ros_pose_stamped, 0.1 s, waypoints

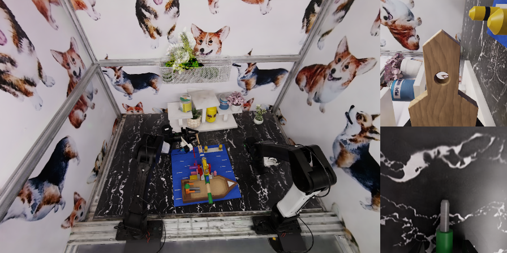R 264 -310 16, 4 -34 -94, -99 -10 -1, 32. L 478 28 87, 12 -99 1, -5 -2 -100, 43. Camera -145 74 863, 66 -1 -75, -3 -100 -2
right_pose: {position: {x: 0.2636, y: -0.3098, z: 0.0163}, orientation: {x: 0.731, y: -0.659, z: 0.133, w: 0.115}}
right_gripper: {position: 0.0321}
left_pose: {position: {x: 0.4783, y: 0.0279, z: 0.0867}, orientation: {x: -0.061, y: 0.700, z: -0.711, w: 0.026}}
left_gripper: {position: 0.0434}

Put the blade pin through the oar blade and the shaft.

right_pose: {position: {x: 0.2635, y: -0.3096, z: 0.0166}, orientation: {x: 0.730, y: -0.660, z: 0.133, w: 0.115}}
right_gripper: {position: 0.0000}
left_pose: {position: {x: 0.4785, y: 0.0278, z: 0.0877}, orientation: {x: -0.056, y: 0.699, z: -0.713, w: 0.024}}
left_gripper: {position: 0.0000}
